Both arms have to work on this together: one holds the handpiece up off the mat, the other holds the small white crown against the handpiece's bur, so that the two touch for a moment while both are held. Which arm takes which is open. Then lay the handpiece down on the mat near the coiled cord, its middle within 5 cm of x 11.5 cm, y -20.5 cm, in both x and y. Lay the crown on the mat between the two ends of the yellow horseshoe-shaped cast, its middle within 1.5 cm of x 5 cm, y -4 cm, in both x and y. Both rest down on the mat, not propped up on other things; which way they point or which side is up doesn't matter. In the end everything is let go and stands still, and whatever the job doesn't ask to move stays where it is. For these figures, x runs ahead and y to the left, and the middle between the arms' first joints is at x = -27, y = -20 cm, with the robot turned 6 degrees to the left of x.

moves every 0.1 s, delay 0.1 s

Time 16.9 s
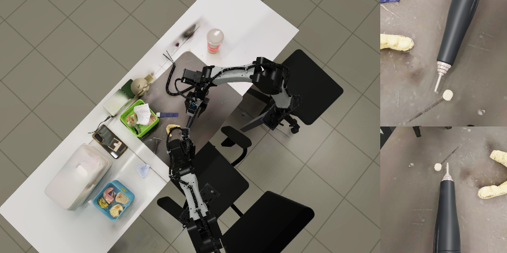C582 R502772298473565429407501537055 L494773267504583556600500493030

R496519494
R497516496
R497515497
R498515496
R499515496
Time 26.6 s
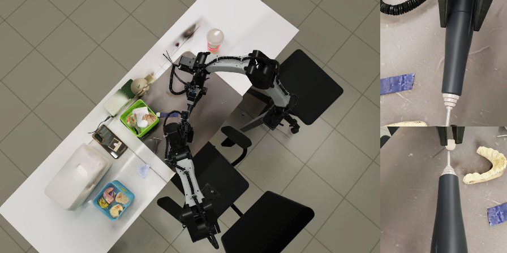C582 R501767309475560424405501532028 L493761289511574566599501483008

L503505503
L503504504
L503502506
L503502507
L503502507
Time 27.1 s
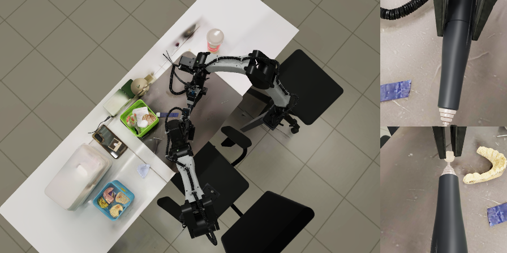C582 R501767309475560424405501532028 L494762291511575565599500483008

L502502505
L501501503
L501499502
L502499501
L501499501
L501499501
L501499501
L501499501
L501499501
L501499501
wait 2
L496498490499495500500
L491497479498489500500
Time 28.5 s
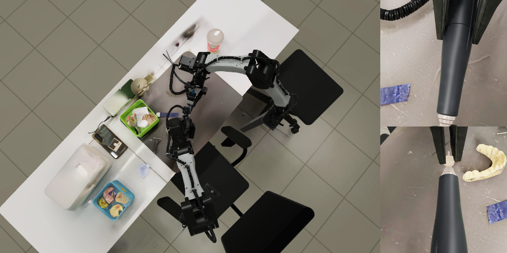C582 R501767310475561425405501532028 L495762292511576565599500484008

R498504502500505499490 L487502475496481500500
R498510506501510499490 L484508472494476500500
R497514509503514498490 L481516473492472499500
R494514511504516499490 L480522474492471499500
R490514514505516500490 L478522474492470500500
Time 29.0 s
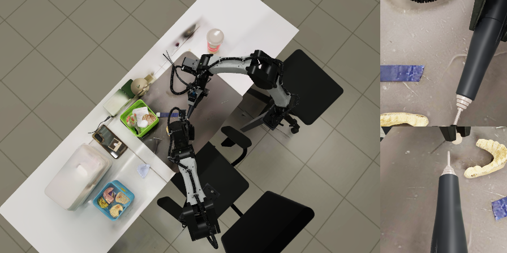C582 R503770309471560426408504539028 L491763288498578563600498505008

R489516517507517499490 L478522475493470500500
R489517518507516499490 L477522476493469500500
R490518518507515498490 L477525475492469500500
R491517516506512499490 L480529477492473500500
R492515515506509499490 L482533479491477500500
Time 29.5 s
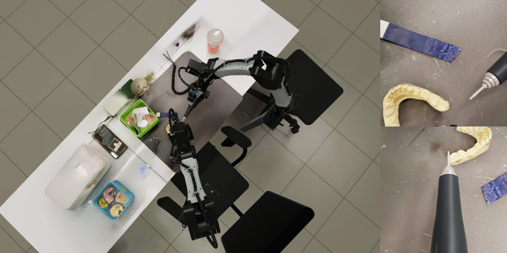C582 R501775311460562433415503553028 L485769283480582554592497539008

R494511513505507499490 L486527481493484501500
R495511512505505499490 L489524484494490502500
R497513510504504498490 L491521487496494502500
R498514510504504498490 L492523488496495502500
R498514509504504498490 L493522486495496502500
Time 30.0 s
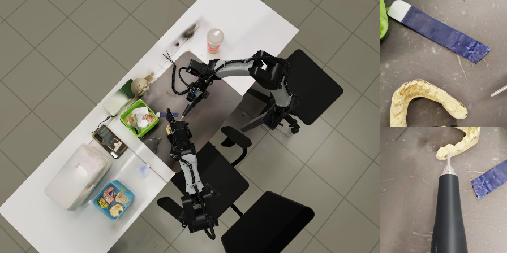C582 R500776312458562434417502555028 L482774283475583550587497548008

R499515509504503497490 L493520486495496502500
R499516509504503497490 L493518487495497502500
R499517509504503497490 L493520487495497501500
R499518509504503497490 L493521486495497501500
R499519509504503497490 L493520487495497501500
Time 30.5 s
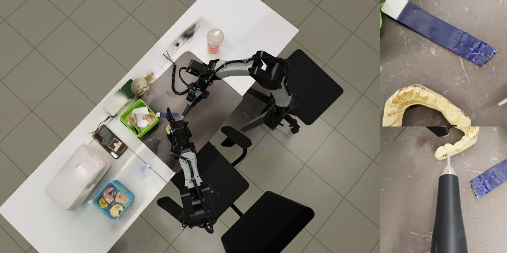C582 R500776312457562435417501556028 L482778284474583549587498549008

R500519509504503497490 L495516486495497502500
R500520508504503496490 L496514485495498501500
R500519508504503496490 L495512484495498501500
R500519508504503496490 L495512484495497502500
R500518508504503496490 L496512484495498501500
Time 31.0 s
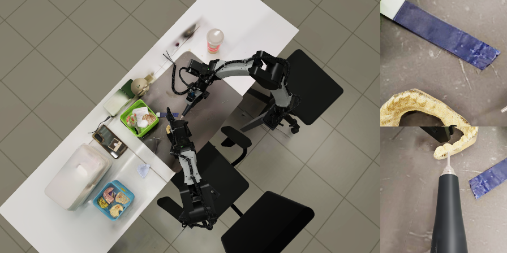C582 R500777312457562435417500556028 L481779285474583550587498549008

R500519508503503496490 L496512483495498501500
R500518507503503496490 L496511485495498501500
R501516505502502496490 L496507489496498501500
R502512503501501497490 L496503494
R501506502 L498503495
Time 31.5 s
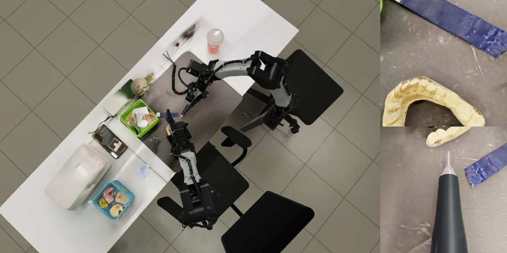C582 R500780314457566438418501558028 L481781282473584547586500550008

L499503496
L501503496
L501502497
L501502498
L501501498
L501501498
L501501498
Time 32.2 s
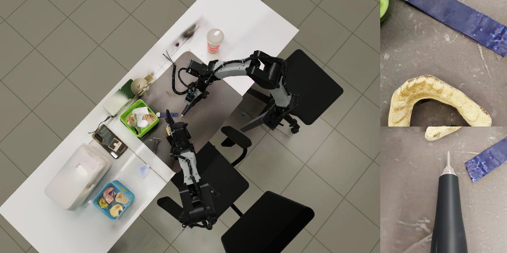C582 R500781314457566438419501558028 L480782281472584546586500551008

hold
hold
hold
hold
hold
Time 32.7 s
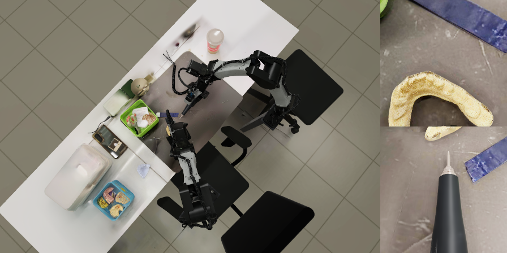C582 R500781314457566438419502558028 L480782281473585545586501551008

R500500499500500500518 L500499501501500500507
R500500500500500500518 L500499501501500500507
R500500499500500500516 L500499501501500500505
hold
R502501498
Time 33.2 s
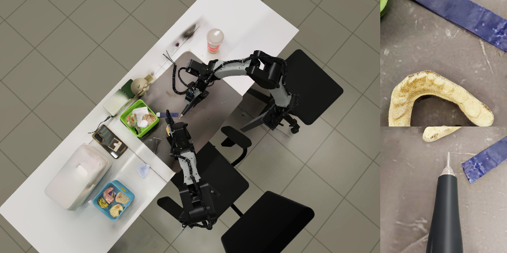C582 R499781315456566438419501558045 L480782281473585545586501551014

R502501498
R502494499 L501492500
R503487500 L503486498
R506472505 L506470492
R509456510 L508455488
R517440518500500500515 L513440481502500501522
R523428523500499501515 L516435475501500500522
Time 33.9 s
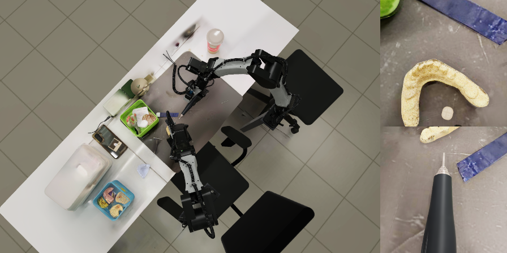C582 R499777317456566439419501559048 L481775278472585545586501551019

R521442514499498500508 L513454481500499500511
R519463502498498499500 L508472489
R518483491497497496500 L503489495
R515490488497497496500 L502492498
R512489489498498497500 L501490502
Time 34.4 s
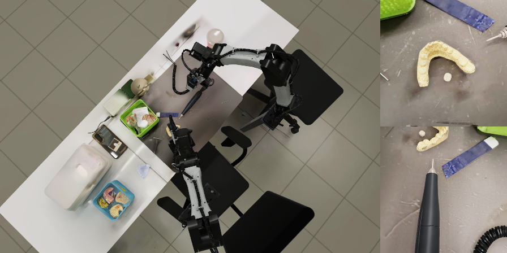C582 R502764325454566441420498560060 L485764271473585545586501551035

R510488490498498498500 L501489504
R508488491 L501488506
R506489493 L500490505
R504494495 L499493503
R503500498 L499496501
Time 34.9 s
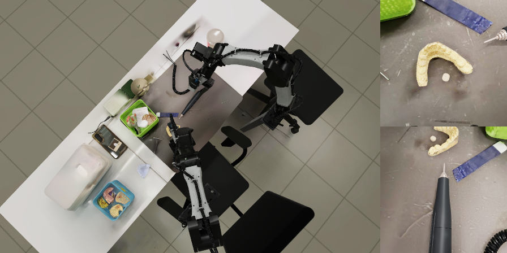C582 R504760323456566439419500559060 L485762272472585545586501552035

R502503499 L500497500
R501504500 L500497501
R500503500
R500502500
R500502500
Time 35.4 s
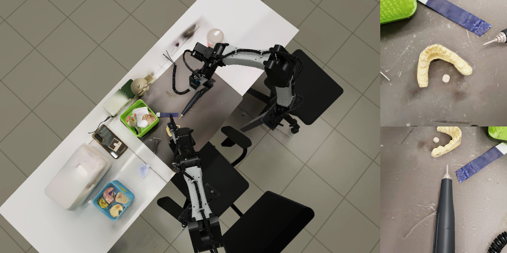C582 R505760323456565438419501558060 L485762272472585545585501552035

R500502501
hold
hold
hold
hold
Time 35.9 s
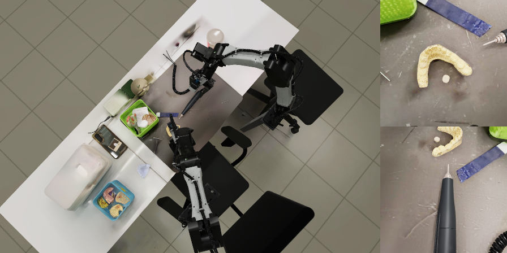C582 R505760322457566438419501558060 L485761272472584545585501552035

hold
hold
hold
hold
hold
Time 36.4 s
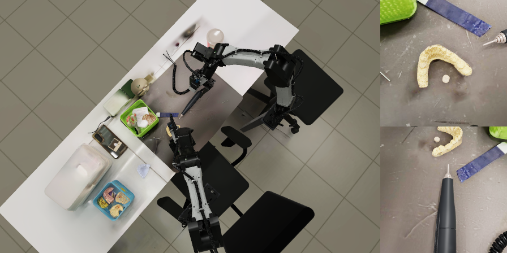C582 R505760322457566438419501558060 L485761272472584545585501552035

hold
hold
hold
hold
hold
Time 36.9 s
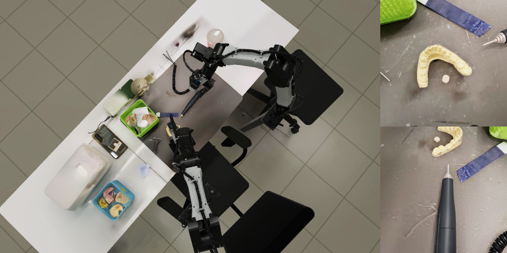C582 R505760322457566438419501558060 L485761272472584545585501552035

done
